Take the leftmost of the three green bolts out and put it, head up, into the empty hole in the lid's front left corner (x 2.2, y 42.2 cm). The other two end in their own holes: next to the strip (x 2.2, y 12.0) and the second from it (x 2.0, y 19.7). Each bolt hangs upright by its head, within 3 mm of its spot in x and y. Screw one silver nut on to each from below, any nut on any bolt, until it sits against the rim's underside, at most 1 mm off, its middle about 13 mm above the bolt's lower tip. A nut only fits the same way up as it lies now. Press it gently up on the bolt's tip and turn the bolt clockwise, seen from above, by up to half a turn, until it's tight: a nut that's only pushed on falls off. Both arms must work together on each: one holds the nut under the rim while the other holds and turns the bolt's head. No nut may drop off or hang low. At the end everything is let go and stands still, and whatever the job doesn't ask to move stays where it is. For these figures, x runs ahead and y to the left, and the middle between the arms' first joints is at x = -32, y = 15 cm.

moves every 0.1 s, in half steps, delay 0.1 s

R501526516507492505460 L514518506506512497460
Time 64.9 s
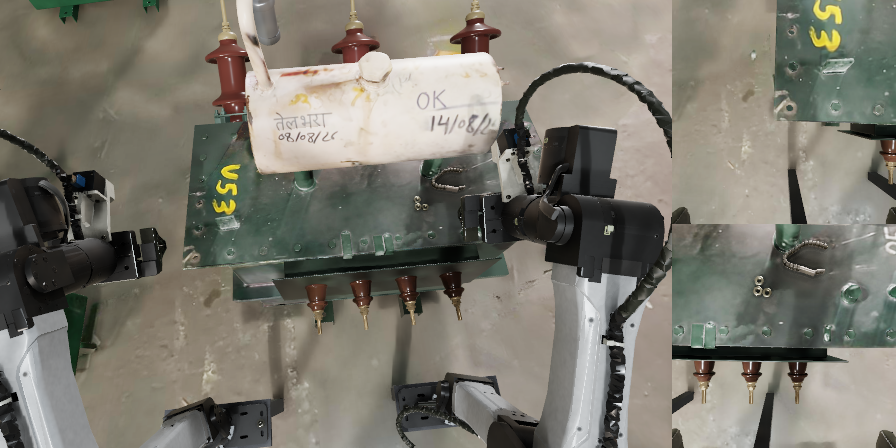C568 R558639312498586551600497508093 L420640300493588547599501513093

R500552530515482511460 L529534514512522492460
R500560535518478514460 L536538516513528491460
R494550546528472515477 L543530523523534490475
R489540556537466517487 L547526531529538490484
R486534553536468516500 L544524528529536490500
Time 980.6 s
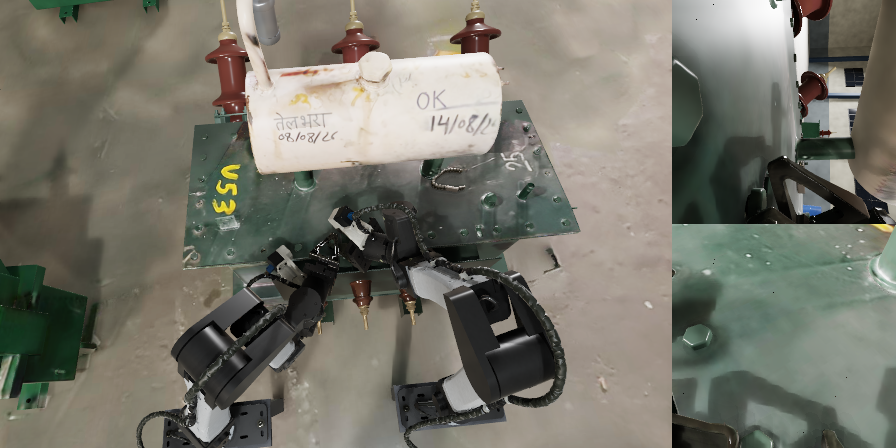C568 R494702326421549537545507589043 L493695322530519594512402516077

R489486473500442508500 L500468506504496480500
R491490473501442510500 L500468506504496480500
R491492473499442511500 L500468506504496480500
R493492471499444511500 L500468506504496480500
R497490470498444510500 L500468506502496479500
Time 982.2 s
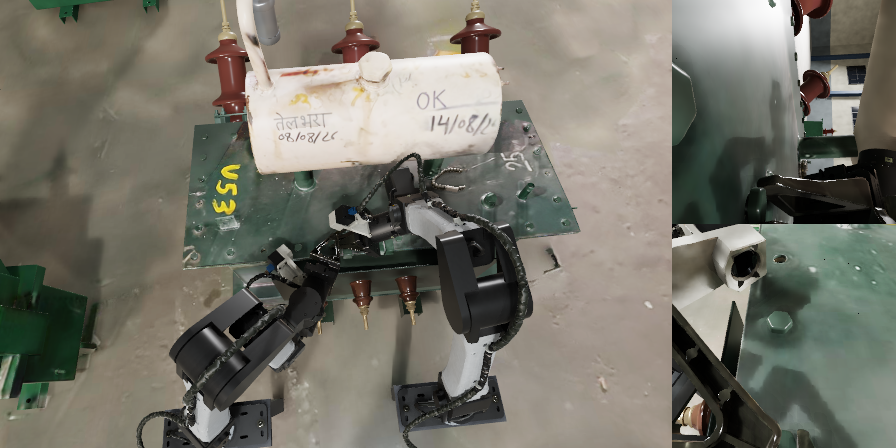C568 R492701323410543491494508599017 L494695322530519593514402516077

R503494503499544496490 L500472506504496478500
R503492506495552494490 L497472506505494479500
R504494510492556494490 L497470506505494479500
R504494513492558497490 L497470506505494479500
R504494513492560500490 L497470506505494479500
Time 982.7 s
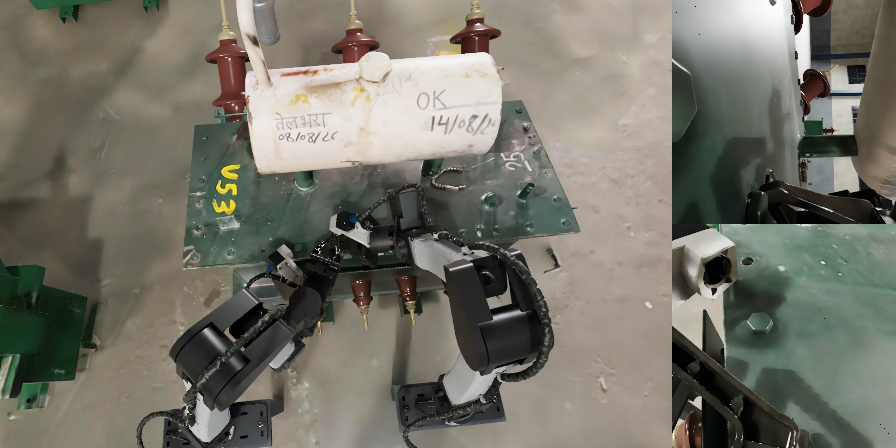C568 R492701322411544514518504598017 L494695322530520593514402516077

R504492513491560502490 L497470506505494479500
R506492513494560503490 L497470506505494479500
R506490513496560504490 L500470506505496479500
R506490513496546504490 L500470506505496482500
R506488513497530503490 L501470504505498482500
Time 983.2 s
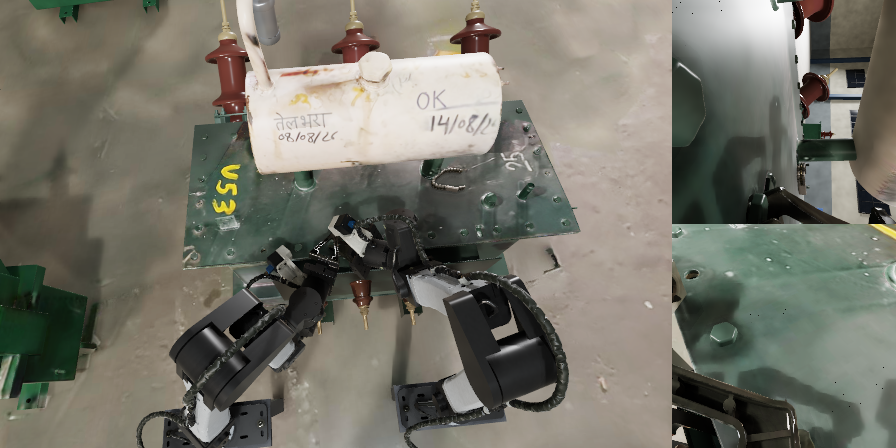C568 R493701323421545541548505588017 L493695322529520594512402517077

R507490510497518503490 L504470504506498483500
R505488509499512501490 L504472504506500483500
R500500500500500500490 L504472504506500483500
L504472504506500483500
L504472504506500483500
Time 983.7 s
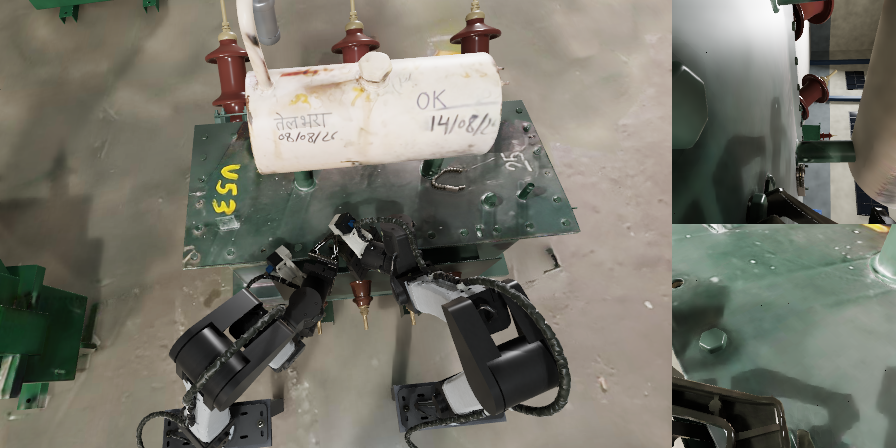C568 R493701323423545544553509584017 L493695322528519594511402517077

L504472504506500483500
L504472504506500483500
L504470504506500486500
L504472504508500488500
L506472503508500490500
L506472503508500490500
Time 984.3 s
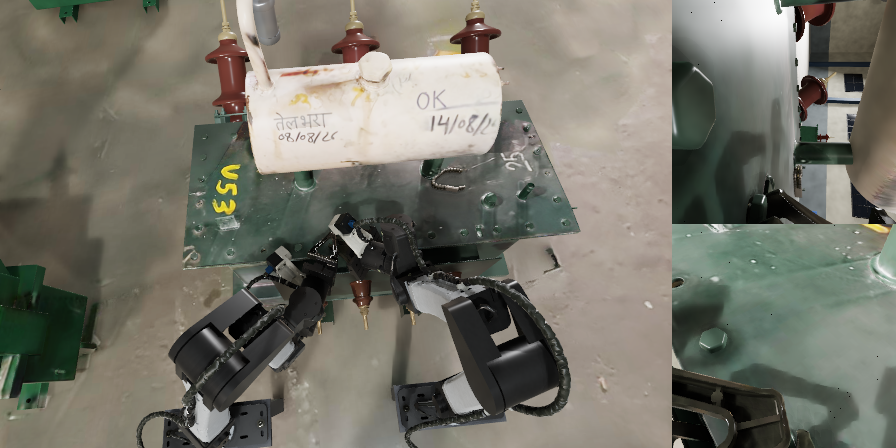C568 R493701323423545544553508584017 L493695322528520594509402518077

L506474503508502490500
L506474503508502490500
L506474503509502492500
L507474505509500492500
L510474505509500492500
L511474506509502492500
L508474506509502492500
L508474506509500492500
L510476505509502492500
L510476505509502492500
L508476506509500492500
L510476505509502492500
L510476505509502492500
L508476506509500492500
L510478505509502492500
L510478505509502492500
L508478506509500492500
R500500500499502501514 L510478505509502492500
R500500500499502501513 L510478505509502492500
R500496503499492499519 L508480506509500492500
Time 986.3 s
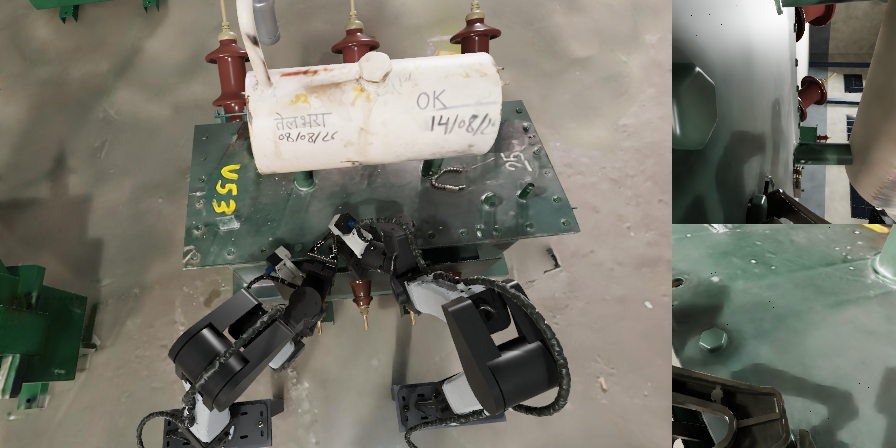C568 R493701323423545544553508584023 L493695322528520594508402518077

R498494504499482499509 L510480505509502492500
R498492507499476499506 L510480505509502492500
R502490514500476497500 L508480506509502492500
R498490504500466500508 L510480505509502492500
R495490494501458504508 L510480505509502492500
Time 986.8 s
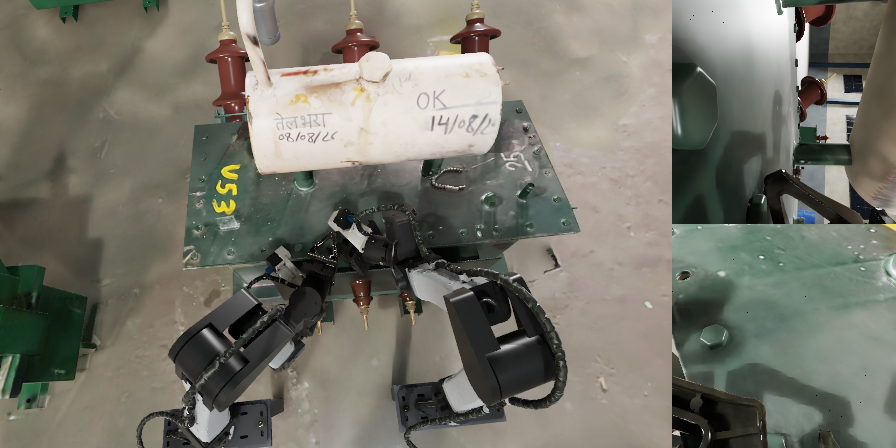C568 R493701324420548535545509589039 L492695322528520594508402518077

R493490490501452507505 L510480505509502492500
R492490485502448509500 L510482505509502492500
R492492480502448509500 L510482505509502492500
R493494477501446510500 L508482503509502492500
R496494474498446510500 L508482503509502492500
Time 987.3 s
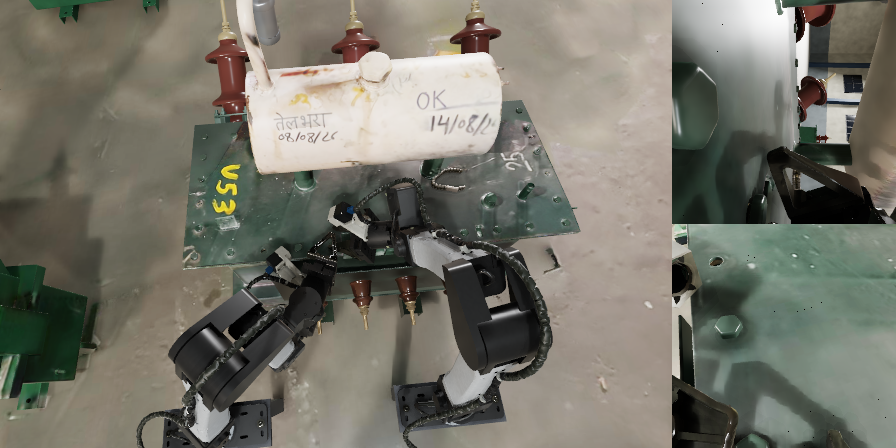C568 R492702326413547514520508598045 L492695322528520594508402518077

R497494473498448510500 L508482503509502492500
R501494472497462508494 L508482503509502492500
R507496472498478507494 L508482503509500492500
R507498475498488504500 L507482505509500492500
R504498483497494503500 L505482506509500492500
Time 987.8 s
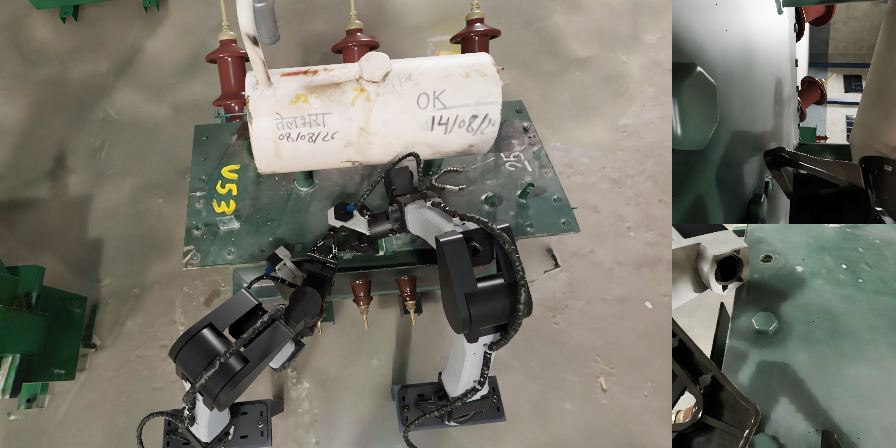C568 R491701324411544493496508600040 L493695322528520594508402518077

R501498489497496503460 L504482504509500492500
R500498494497498503460 L504482504509500492500
R500498497499500501483 L504482504509500492500
R500498497499500501484 L504482504509500492500
R500498497499500501484 L506482503509500492500
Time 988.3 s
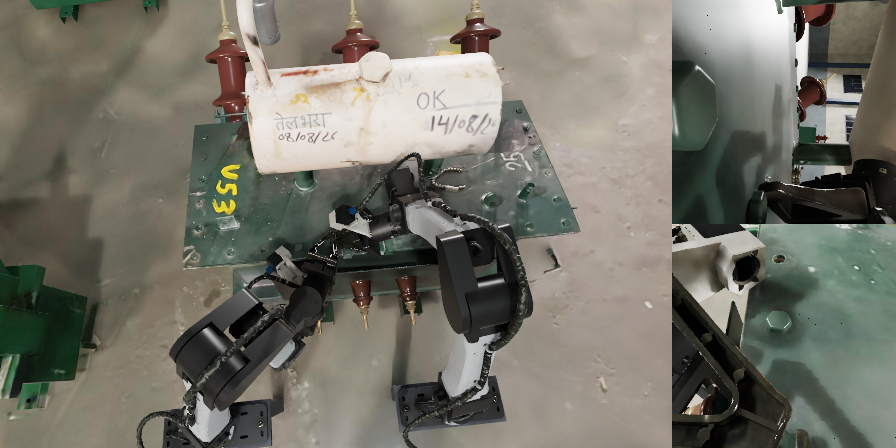C568 R492701323410543491493508599016 L493695323528520594507402518077

R500498497499500501484 L506480503509500492500
R500496500497516500490 L504478504507500493500
R500494500496532498490 L504478504507500493500
R501494501496546496490 L504478504507500493500
R503494506492556494490 L504478504507500493500
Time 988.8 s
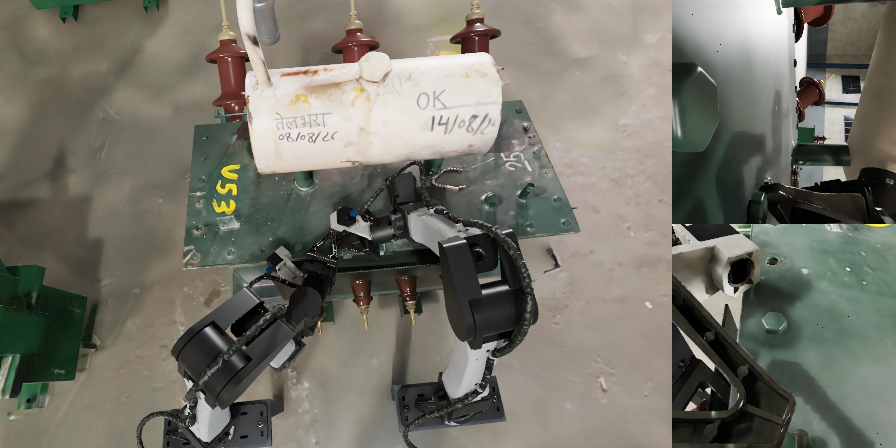C568 R492701323410543498500505600016 L493695323528519594507402518077

R504494507489560497490 L504478504507500493500
R504494507489562499490 L504478504507500493500
R504494507489562502490 L504478504507500493500
R505492509490562504490 L504478504507500493500
R505492509490562507490 L504478504507500493500
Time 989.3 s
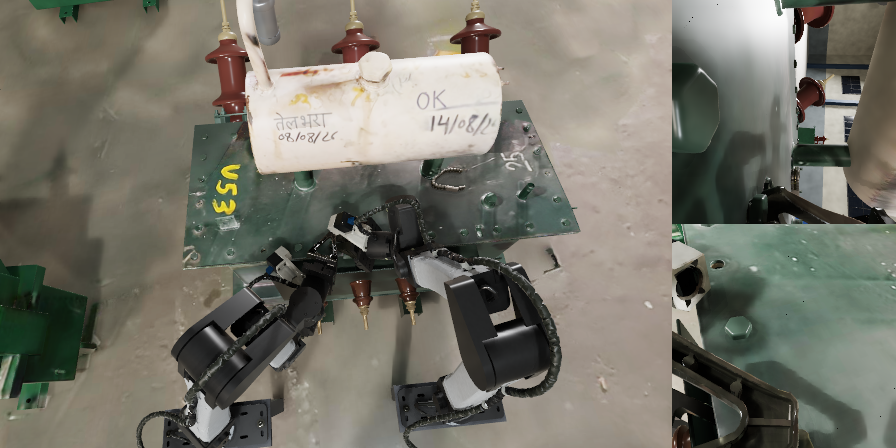C568 R492701323415545528533503594016 L492695323527519594507402518077

R505492509491562505490 L504478504507502493500
R507492507493546507490 L506478503507502493500
R507492507493530507490 L507478502507502493500
R506492503493518507490 L508478500507504493500
R504492502494512505490 L507478502507502493500
